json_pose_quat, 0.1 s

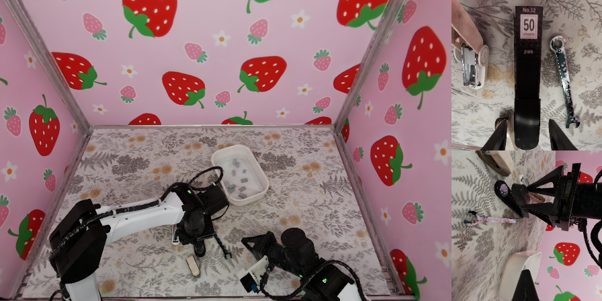R 164 -119 130, 52 73 -44, 25 36 90, 0. L 205 30 68, 6 0 -100, 24 -97 1, 46. Camera -121 -59 885, 64 0 -77, -1 -100 0
{"right": {"position": [0.164, -0.119, 0.130], "rotation": [0.159, 0.256, 0.809, 0.504], "gripper": 0.000}, "left": {"position": [0.205, 0.030, 0.068], "rotation": [0.003, 0.992, 0.120, 0.031], "gripper": 0.046}}

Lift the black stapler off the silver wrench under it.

{"right": {"rotation": [0.160, 0.256, 0.810, 0.503]}, "left": {"position": [0.203, 0.029, 0.053], "rotation": [-0.011, 0.993, 0.116, 0.023]}}
